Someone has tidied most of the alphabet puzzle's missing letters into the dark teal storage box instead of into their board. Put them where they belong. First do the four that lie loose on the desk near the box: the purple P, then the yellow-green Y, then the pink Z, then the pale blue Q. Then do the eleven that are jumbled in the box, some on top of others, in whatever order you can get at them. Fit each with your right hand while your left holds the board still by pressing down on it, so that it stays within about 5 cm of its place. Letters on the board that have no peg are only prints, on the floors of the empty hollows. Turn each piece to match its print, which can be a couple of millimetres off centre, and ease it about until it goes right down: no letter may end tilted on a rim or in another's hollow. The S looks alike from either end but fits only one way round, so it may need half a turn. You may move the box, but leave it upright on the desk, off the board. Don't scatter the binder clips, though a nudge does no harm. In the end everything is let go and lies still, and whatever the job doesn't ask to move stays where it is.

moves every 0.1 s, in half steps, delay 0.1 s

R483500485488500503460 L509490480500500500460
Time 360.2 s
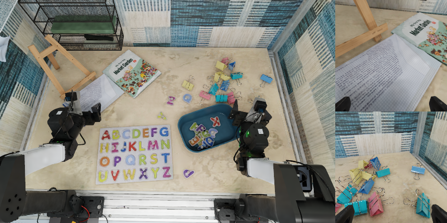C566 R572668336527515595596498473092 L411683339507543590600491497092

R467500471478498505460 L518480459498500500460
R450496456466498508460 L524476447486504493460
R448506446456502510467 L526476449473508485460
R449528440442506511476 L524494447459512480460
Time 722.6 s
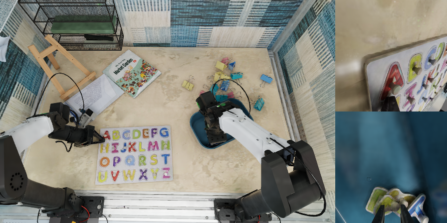C566 R543694310519598503512501401015 L427693304564576505576435505000

R500502500500500500493 L481526489495500516500
R500502504502500498494 L481526489495500516500
R500502504502500498495 L481526489495500516500
R500500506502500498495 L481526489495500516500
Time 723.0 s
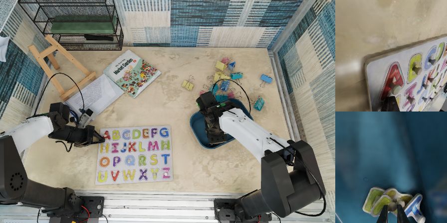C566 R543694309519598502512499401009 L427693304564576505576435505000

R500500506502500500495 L481526489495500516500
R500490504502500500504 L481526489495500516500
R498480504 L481526489495500516500
R498456504 L481526489495500516500
R496430504 L481526489495500516500
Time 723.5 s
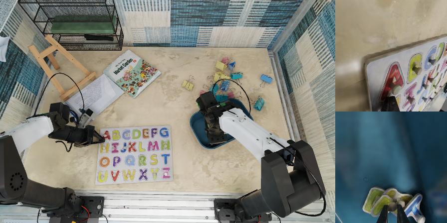C566 R543694309519598501512499401009 L427693304564576505576435505000

R492408506 L481526489495500516500
R489394513510500502500 L481526489495500516500
R490414508510500502500 L481526489495500516500
R494434506512500501500 L481526489495500516500
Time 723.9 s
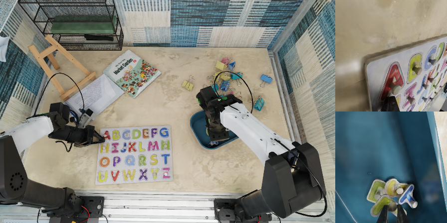C566 R543686309521598498512495401009 L427693304564576505576435505000

R496454504510500502500 L481526489495500516500
R494462510512500503500 L481526489495500516500
R491462514514500503500 L481526489495500516500
R489462519516500503500 L481526489495500516500
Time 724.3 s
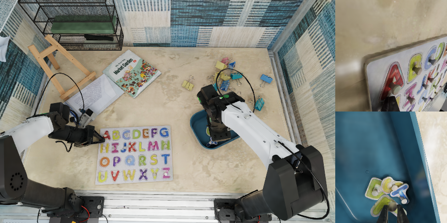C566 R544683307521598495512493401009 L427693304564576505576435505000

R491466516516500503500 L481526489495500516500
R495476512512502501500 L481526489495500516500
R500490508506502500500 L481526489495500516500
R502498506 L481526489495500516500
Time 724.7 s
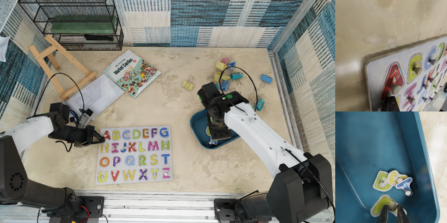C566 R542679309519598502512499401009 L427693304564576505576435505000

R502502504 L481526489495500516500
R502502502 L481526489495500516500
L481526489495500516500
L481526489495500516500
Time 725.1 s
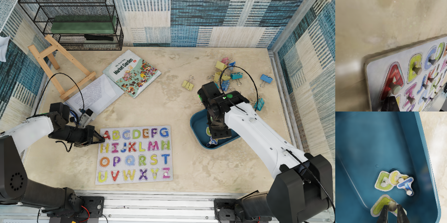C566 R543678309519598502512500401009 L427693304564576505576435505000

L481526489495500516500
L481526489495500516500
L481526489495500516500
L481526489495500516500
L481526489495500516500
L481526489495500516500
R496490500498484500500 L481526489495500516500
R494476500496468498500 L481526489495500516500
R488466499496454496500 L481526489495500516500
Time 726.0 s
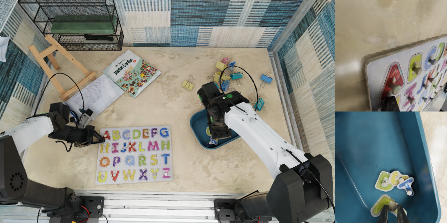C566 R542678310520598503514500401009 L427693304564576505576435505000

R484462495494446496500 L481526489495500516500
R479466489494442494500 L481526489495500516500
R477466487494442494500 L481526489495500516500
R473468487496442494500 L481526489495500516500
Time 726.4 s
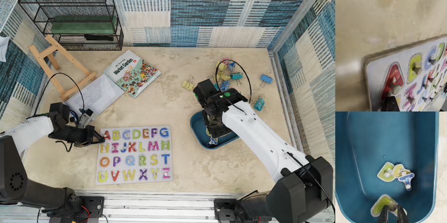C566 R538674310520598506537498407009 L427693304564576505576435505000

R471468487496442494500 L481526489495500516500
R469472489498442496500 L481526489495500516500
R469476489498442496500 L481526489495500516500
R468480491498442494500 L481526489495500516500
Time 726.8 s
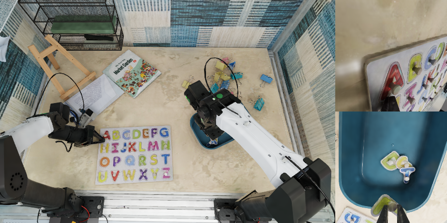C566 R532671309520597509561494421009 L427693304564576505576435505000

R466480492500442496500 L481526489495500516500
R464482494500442496500 L481526489495500516500
R466486494500442494500 L481526489495500516500
R464486496502442496500 L481526489495500516500
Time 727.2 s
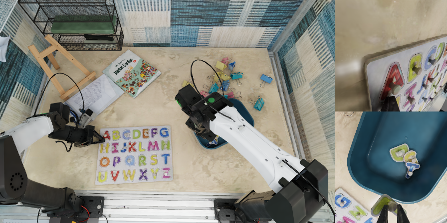C566 R526669308520597513581491441009 L427693304564576505576435505000

R462488498502442496500 L481526489495500516500
R460490500502442496500 L481526489495500516500
R458492502504442496500 L481526489495500516500
R454494504504442498500 L481526489495500516500
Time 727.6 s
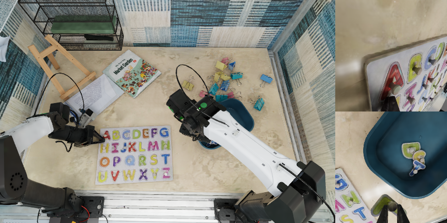C566 R520668306519597517593488466009 L427693304564576505576435505000

R454498504504442498500 L481526489495500516500
R452498506504442498500 L481526489495500516500
R452498506506442498500 L481526489495500516500
R450498506506440498500 L481526489495500516500
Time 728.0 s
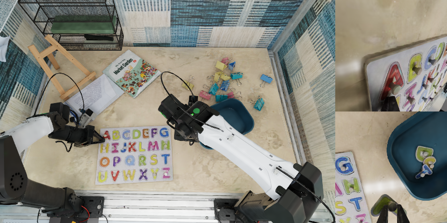C566 R513668304515596522599486493009 L427693304564576505576435505000

R450498506506440498500 L481526489495500516500
R448498506506442498500 L481526489495500516500
R448498506506442500500 L481526489495500516500
R446498506508442500500 L481526489495500516500
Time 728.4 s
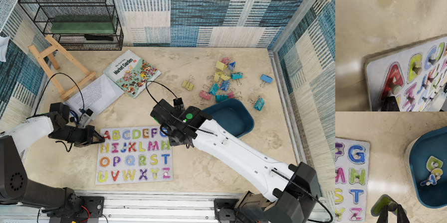C566 R507668303511596526596483520009 L427693304564576505576435505000

R446498506508442502500 L481526489495500516500
R446498504506440502500 L481526489495500516500
R444498505506440502500 L481526489495500516500
R444500503506440502500 L481526489495500516500
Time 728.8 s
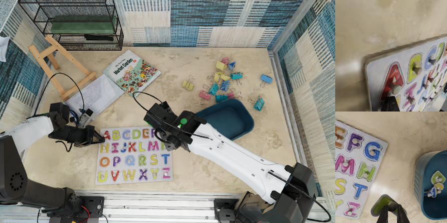C566 R501668302506595531587480545009 L427693304564576505576435505000

R440498501506440504500 L481526489495500516500
R438498501506440506500 L481526489495500516500
R436498501504438506500 L481526489495500516500
R436498499504438508500 L481526489495500516500
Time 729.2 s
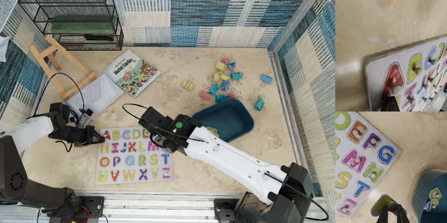C566 R494668302499594534571477567009 L427693304564576505576435505000

R434498497502438508500 L481526489495500516500
R432496495504438510500 L481526489495500516500
R432498495504438510500 L481526489495500516500
R432500495504438510500 L481526489495500516500
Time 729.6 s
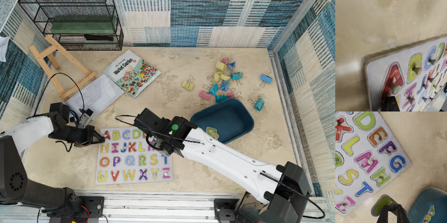C566 R488669301491594533550475583009 L427693304564576505576435505000

R432500495502436510500 L481526489495500516500
R430502495503436512500 L481526489495500516500
R430504495503436512500 L481526489495500516500
R432506493505436514500 L481526489495500516500
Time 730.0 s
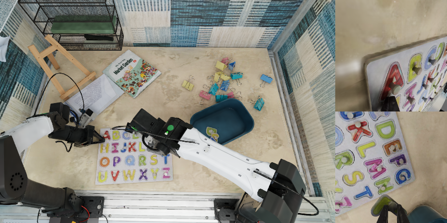C566 R482670300483594531525474593009 L427693304564576505576435505000

R432508493505436514500 L481526489495500516500
R432510493503434516500 L481526489495500516500
R436516491503434514500 L481526489495500516500
R438520491503434516500 L481526489495500516500
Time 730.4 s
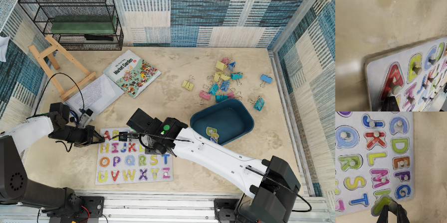C566 R475672299474593526499472596009 L427693304564576505576435505000

R442522493503436516500 L481526489495500516500
R448526492501436516500 L481526489495500516500
R454534490501436516500 L481526489495500516500
R462538492499436516500 L481526489495500516500
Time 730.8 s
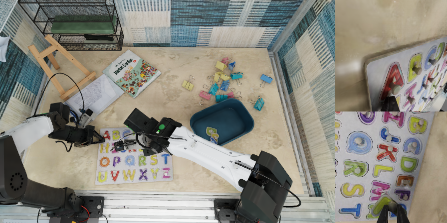C566 R469676297466592519472471592009 L427693304564576505576435505000

R468540491499436516500 L481526489495500516500
R472542491499434516500 L481526489495500516500
R473544489497434516500 L481526489495500516500
R477542489497444516500 L481526489495500516500
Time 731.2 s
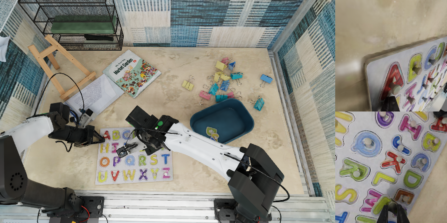C566 R467682297460591509449470581009 L427693304564576505576435505000

R481538487497454514500 L481526489495500516500
R483530487497464514500 L481526489495500516500
R485524487495472514500 L481526489495500516500
R487524489495478512500 L481526489495500516500
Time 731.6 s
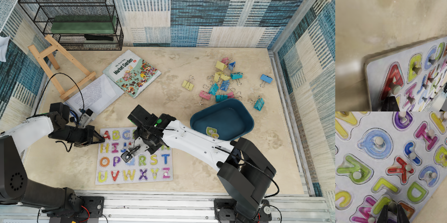C566 R466688296458591502435468569009 L427693304564576505576435505000

R492522490493482512500 L481526489495500516500
R492524490492486510500 L481526489495500516500
R492524490492488510500 L481526489495500516500
R491522488492492510500 L481526489495500516500
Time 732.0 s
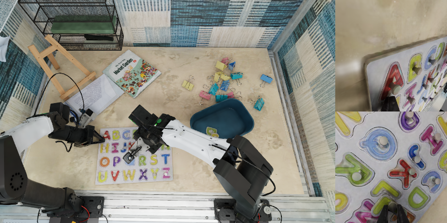C566 R465690296457590500431467565009 L427693304564576505576435505000

R493516488492492510500 L481526489495500516500
R494510490492494510500 L481526489495500516500
R494508490492494508500 L481526489495500516500
R494506490492494508500 L481526489495500516500
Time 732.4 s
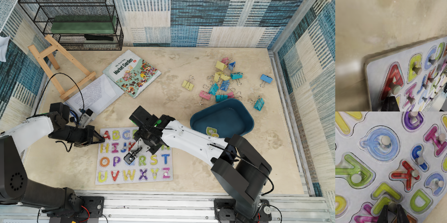C566 R465692296456590499431467564009 L427693304564576505576435505000

R494508490492494508500 L481526489495500516500
R496506490492496506500 L481526489495500516500
R496504492494496504500 L481526489495500516500
R496500494 L481526489495500516500
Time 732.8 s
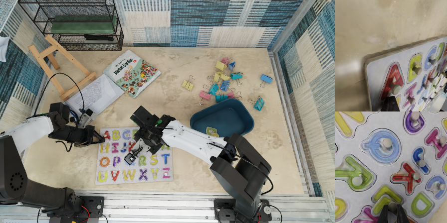C566 R465693295454589496430467564009 L427693304564576505576435505000

R498498498 L481526489495500516500
R500500500 L481526489495500516500
L481526489495500516500
L481526489495500516500
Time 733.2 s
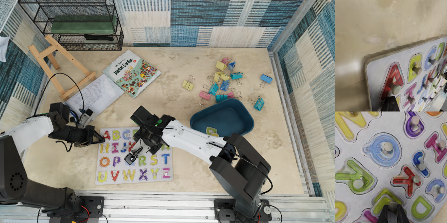C566 R464693295453588495430466563009 L427693304564576505576435505000

L481526489495500516500
R498500498500502500500 L481526489495500516500
R494500498500504500500 L481526489495500516500
R494502498 L481526489495500516500
R496502498 L481526489495500516500
L481526489495500516500
L481526489495500516500
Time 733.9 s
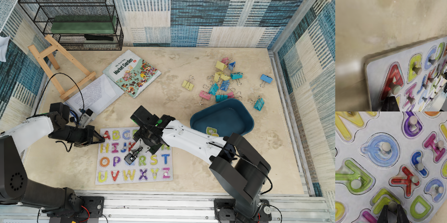C566 R464692295452588495431466563009 L427693304564576505576435505000

L481526489495500516500
L481526489495500516500
L481526489495500516500
L481526489495500516500
